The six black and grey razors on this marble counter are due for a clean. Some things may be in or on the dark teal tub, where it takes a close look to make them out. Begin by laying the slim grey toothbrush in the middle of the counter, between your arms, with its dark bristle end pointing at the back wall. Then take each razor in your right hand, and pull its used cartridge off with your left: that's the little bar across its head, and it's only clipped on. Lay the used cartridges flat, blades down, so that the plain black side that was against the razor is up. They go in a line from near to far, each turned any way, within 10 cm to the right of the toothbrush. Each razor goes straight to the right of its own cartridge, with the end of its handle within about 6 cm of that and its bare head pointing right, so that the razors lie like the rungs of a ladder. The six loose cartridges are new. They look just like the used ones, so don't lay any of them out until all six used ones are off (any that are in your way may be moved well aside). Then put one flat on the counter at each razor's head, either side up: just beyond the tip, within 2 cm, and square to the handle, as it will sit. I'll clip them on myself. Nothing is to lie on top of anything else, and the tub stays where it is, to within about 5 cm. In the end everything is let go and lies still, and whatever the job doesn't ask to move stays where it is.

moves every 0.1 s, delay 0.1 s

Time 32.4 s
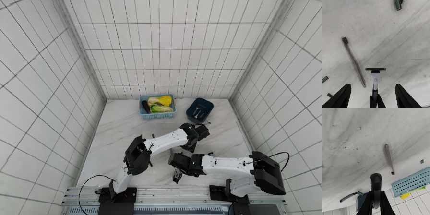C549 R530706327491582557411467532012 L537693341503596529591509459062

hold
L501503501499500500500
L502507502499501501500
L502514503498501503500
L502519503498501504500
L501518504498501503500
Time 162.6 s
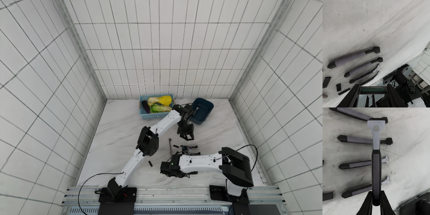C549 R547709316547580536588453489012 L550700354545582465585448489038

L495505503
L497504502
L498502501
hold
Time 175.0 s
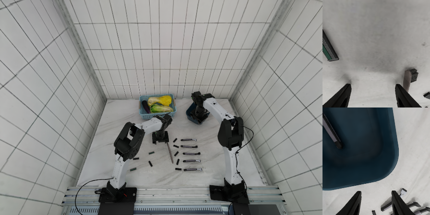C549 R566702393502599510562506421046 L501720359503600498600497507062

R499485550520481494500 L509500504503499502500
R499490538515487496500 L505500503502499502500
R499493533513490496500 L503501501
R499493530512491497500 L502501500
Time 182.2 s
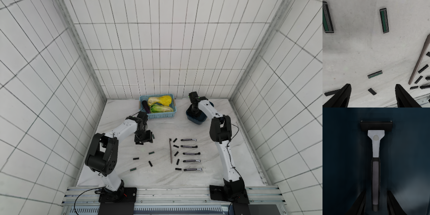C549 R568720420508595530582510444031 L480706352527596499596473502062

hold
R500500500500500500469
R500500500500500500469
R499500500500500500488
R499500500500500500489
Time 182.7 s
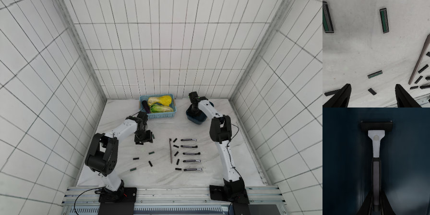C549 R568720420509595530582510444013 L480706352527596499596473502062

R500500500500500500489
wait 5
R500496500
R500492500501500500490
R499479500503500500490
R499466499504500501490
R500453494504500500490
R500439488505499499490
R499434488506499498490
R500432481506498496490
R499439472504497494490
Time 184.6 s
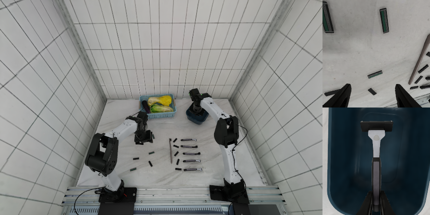C549 R568702408516594529585501447013 L480706352527596499596473502062

R503465469502497492490
R502467470502496492490
R503470466502496490490
R503473456500495488490
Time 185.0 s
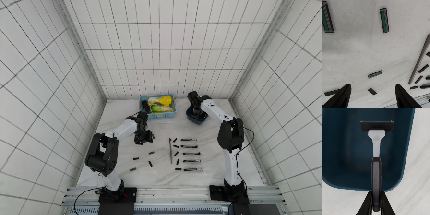C549 R569698395525593526587490451013 L480706352527596499596473502062

R500472468502496491490
R500473468503496491490 L497497500500500498500
R501477465502496489490 L494495499500501497500
R501481459501495487490 L493493499500501496500
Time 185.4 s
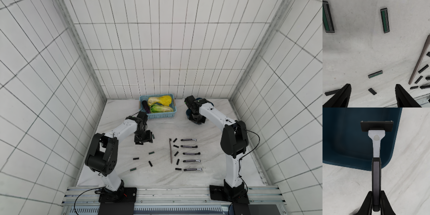C549 R568696385532591525588481457013 L479706352527596499596473503062

R494482458502493485490 L493486498500504492500
R490484459503492483490 L492481497499507489500
R494485467503495486490 L494481497499507489500
R489488471504494485490 L502475504502508486500
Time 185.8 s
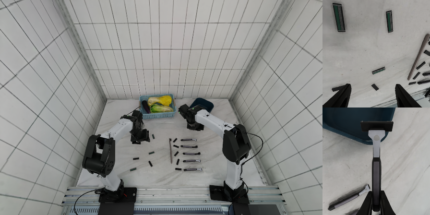C549 R563697371544586527588464470012 L474702352534594498594466504062

R486489472506494484490 L510470509504509482500
R489489477506495486490 L511472510504509483500
R483494478506493485490 L520474516504508484500
R481499481507493485490 L529479519503508485500
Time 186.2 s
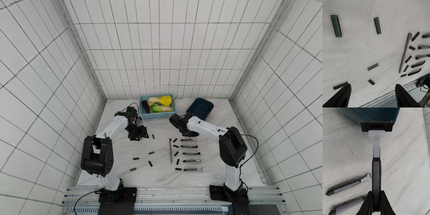C549 R556697364550580533586456476012 L475695355544590500590456499062

R482502483506494484490 L531483520502507486500
R478505481506493485490 L538490519501507487500
R476503481508492486490 L542493518500507488500
R474500484509492487490 L545494520500506488500
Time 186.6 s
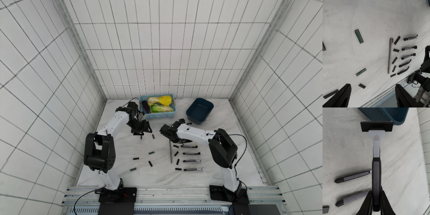C549 R546702357557570542581444484013 L483689362555584500583445492062

R474497486510492489490 L548495522500505489500
R476496488510492490490 L548497521499504489500
R479494489510493491490 L549498519499503490500
R485492491509494493490 L550499516499503490500
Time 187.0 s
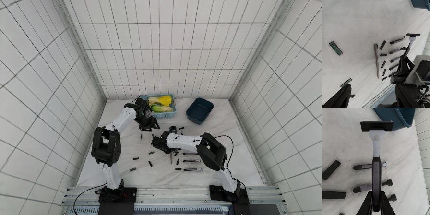C549 R537707352558562553577437488013 L496688368561579497578439488062

R489490494508496495490 L550500514498503490500
R494488496507497496490 L549500513498503491500
R498487498505498496490 L537501511498502492500
R500487499504499496490 L532501508498502493500
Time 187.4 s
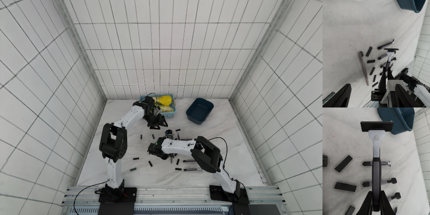C549 R533708350558558558576436489012 L509687371565575494574435486062

R501487500503500497490 L529502506498502494500
R501487500503500497490 L529502506499502494500
R501487500503500497490 L528504503499502494500
R502488500503499497490 L524504503499502495500
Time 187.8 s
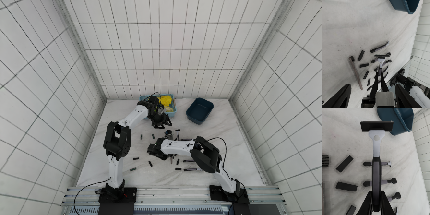C549 R533707350558557558575435488012 L515687371567574493572432486062

R502489500502499498490 L520503505499502495500
R502493499 L519503505499502496500
R501495499 L519504504499502496500
R501496500 L519504502499502496500
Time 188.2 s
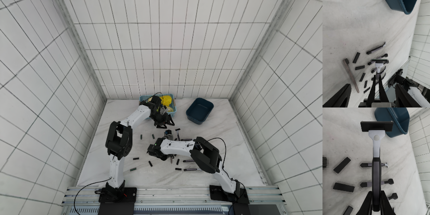C549 R533706350559555560574434487012 L518687372568573493572432486062

R500497500 L520504502499502495500
R499497500 L517504502499502496500
R499497500 L514504503499502496500
R499498500 L511503503499502496500
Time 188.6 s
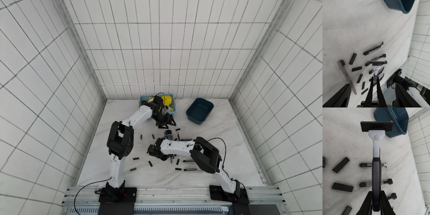C549 R534705350559554560573433487012 L521687371569572492571431486062

R499498500 L510504503499502497500
R499498500 L510504503500502497500
R499498500 L509504503500502497500
R499498500 L508504501499502497500
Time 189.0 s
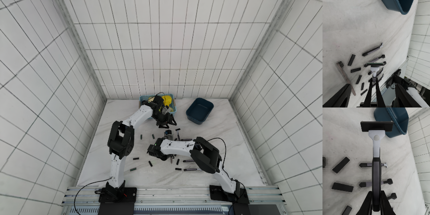C549 R534705350559554560574434487013 L522688372570571491570430486062

L506502501
L504499501
L502498500
hold
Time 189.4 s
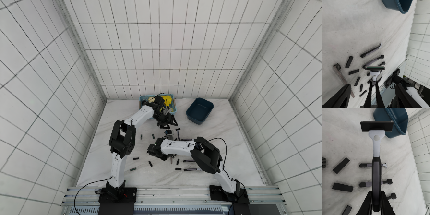C549 R533705350559554560574434487013 L523688372571570490568428486062

hold
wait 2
L502503500
L505505499500501501500
L510511498498502502500
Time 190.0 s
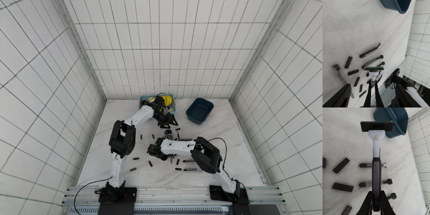C549 R533705350559554560574434487013 L524688372571569490568428485062

L513515498497502502500
L511517498497502502500
L508516498497501503500
L506511499498500502500
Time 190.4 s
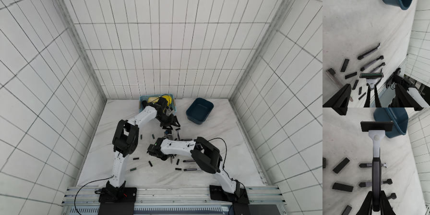C549 R533705350559554560574434487013 L528692371570570486568428484062

L506509500498500502500
L506509500
L505510500498500502500
L504511499
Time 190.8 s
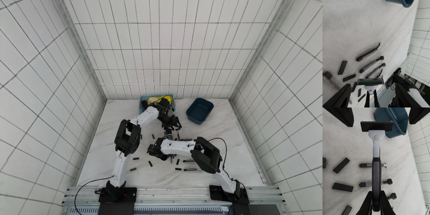C549 R533705350559554560574434487013 L530694371570570484568428484062

L504510500498500502500
L503508501
L501506501
L499505500
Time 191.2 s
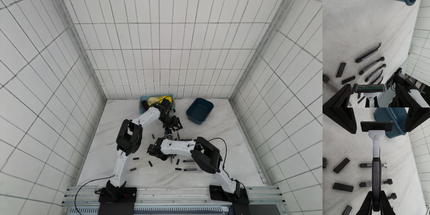C549 R533705350559554560574434487013 L532695371570570483568429484062

L499504500
L499504500
L499504500
L499504500
L499504500
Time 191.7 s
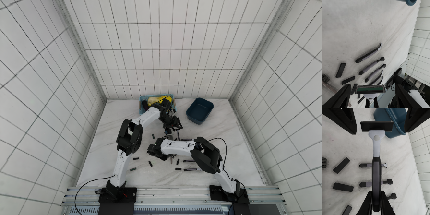C549 R533705350559554560574434487013 L532696371569570483568429485062

L499503500
hold
hold
hold
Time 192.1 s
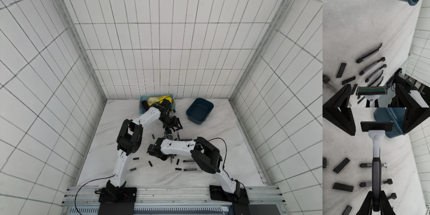C549 R533705350559555560574434487013 L532696371569570483569429485062

L499500501501500500460
L500500501500500500460
L500500500500500500460
L500499500500501500463
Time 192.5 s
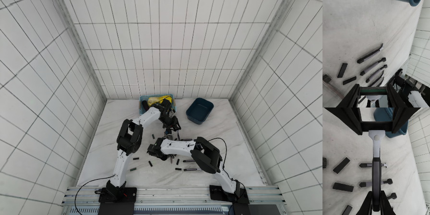C549 R533705350559555560574434487013 L531696371569571484569429485038

L500499500500501500463
L500499500500501499463
L500498503
L500496506
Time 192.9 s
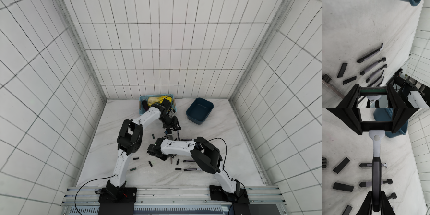C549 R533705350559555560574434487013 L531697371568571483570430486038

L499491513
L499487520
L499481527503501498490
L497476534504500497490
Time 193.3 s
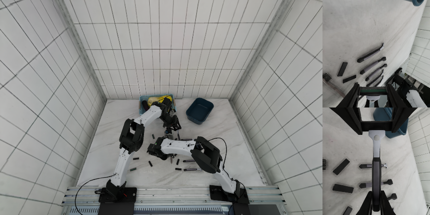C549 R533704351559554560574435486013 L532696374567572480571431487038

R500502497 L494476531504500497490
R502501499 L490484518
R503501501 L491497504495501502490
R503500501 L493502497494502502490
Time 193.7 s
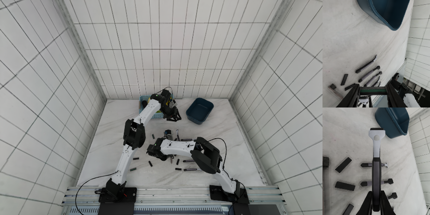C549 R533705350558555560575435488013 L532687385570570488568429482038

R503500501 L493504494494501501490
R503500500 L494502494496501501490
R502500500 L495501496
L495500497
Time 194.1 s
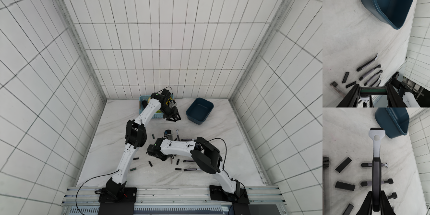C549 R533705350558555560575435488013 L532688385568571485570430484038

L496500498
L496500499
L497500499
L498500499
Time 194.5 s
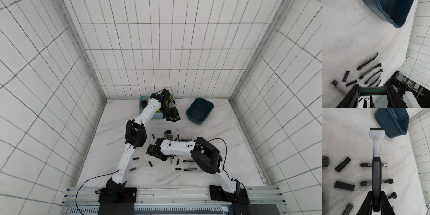C549 R533705350558555560574434488013 L531688384568571484570430484038

hold
hold
hold
R503500501500502501490 L495498498498499501490
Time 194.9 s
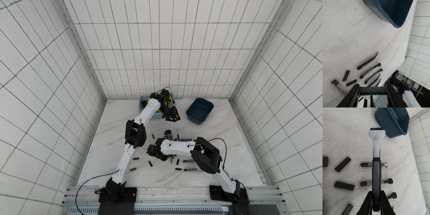C549 R533705350558555560574434488013 L531688384569571483569429484038

R507501503500504502490 L491496497497497502490
R514502505499509505490 L479490493494493505490
R521504507499513508490 L470483490492489507490
R525504508499517512490 L462471487492486509490
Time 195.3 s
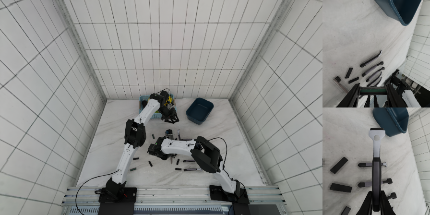C549 R537705351561556556574435484013 L526692382566572479573432493038

R526505508499519514490 L459462486493483510490
R518506505500516512490 L467467488495486509490
R518508504500517513490 L469477485493485511490
R520510503500519514490 L468486482490483513490
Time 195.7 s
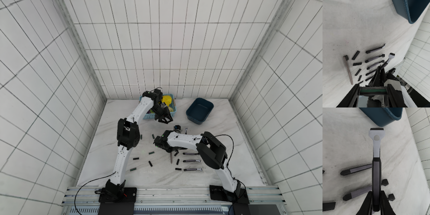C549 R545706354564563544576442471013 L516683378564575483577437507038

R524510503500521516490 L468493479487481515490
R526508505500523517490 L470493482487479516490
R523508504501523518490 L478496488488478516490
R520509503501523518490 L485501491488478517490
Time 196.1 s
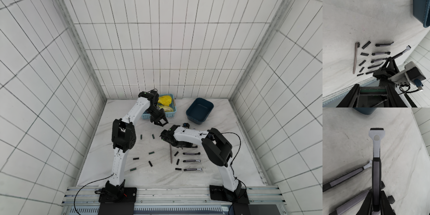C549 R554708355564570531575451456013 L509684373557580481581448526038

R519510501501523517490 L494510496488477517490
R519510501501523517490 L501515500488477518490
R517509500502523517490 L512524503488477518490
R516508500502522516490 L520533508488477518490
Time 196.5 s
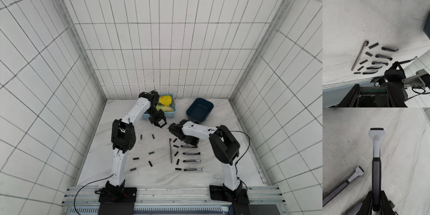C549 R564710355558580515568463436013 L508687372549585481580465549038

R508506500502517513490 L517530509491481515490
R506506501502515512490 L517530511494482513490
R505507500502514512490 L519527512496482513490
R507506500503515512490 L523528514497482512490
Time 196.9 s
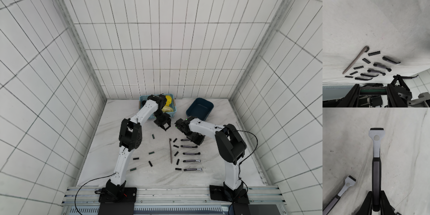C549 R568711355551586507559471425013 L515697373541589479574480564038

R508505501503515511490 L527533512497483512490
R506504502503513510490 L525536508497483512490
R503504502502511509490 L522533508498484511490
R500504502502508507490 L515522507499487509490
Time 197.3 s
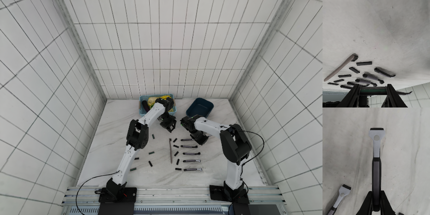C549 R572711355546589502551476417013 L523706375537591480569488572038

R499503502502506506490 L511518508500489508490
R498503502502505505490 L508516507500490507490
R499502502502504505490 L506517505500491507490
R499502503501504505490 L506518502499492507490
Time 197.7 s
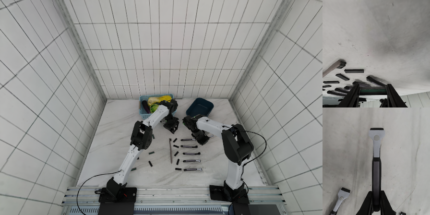C549 R573712355542591500547478414013 L527712376534592481563492577038

R499502503501503504490 L505515502500494506490
R498502503501502503490 L504512503501495505490
R497502503501501503490 L502511503501496505490
R496501503501501503490 L501512503501496505490
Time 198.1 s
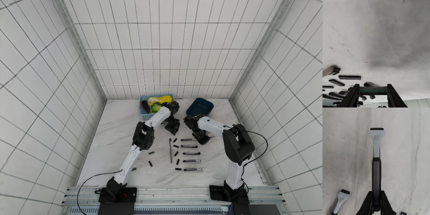C549 R574712355541591499545479413013 L529716376533593481560495580038

R496501503501501503490 L500513503500497505490
R497501502 L500512502500497505490
R498500502 L500510502500497504490
L498507500500497504490
